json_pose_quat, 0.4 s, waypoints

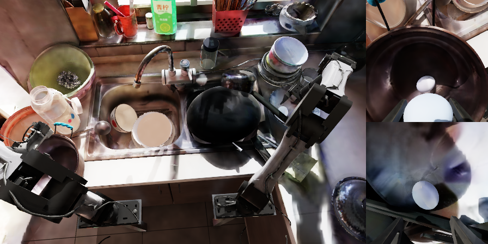R 334 -457 76, 4 25 -97, -74 -64 -20, 65. L 159 417 134, 25 -15 -96, -45 -89 2, 57. Camera -109 -16 859, 46 -3 -89, -6 -100 0
{"right": {"position": [0.334, -0.457, 0.076], "rotation": [0.126, -0.905, 0.405, 0.033], "gripper": 0.065}, "left": {"position": [0.159, 0.417, 0.134], "rotation": [0.043, 0.962, -0.229, 0.142], "gripper": 0.057}}

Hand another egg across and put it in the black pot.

{"right": {"position": [0.343, -0.453, 0.039], "rotation": [0.118, -0.907, 0.403, 0.017]}, "left": {"position": [0.200, 0.403, 0.081], "rotation": [0.014, 0.919, -0.157, 0.361], "gripper": 0.049}}
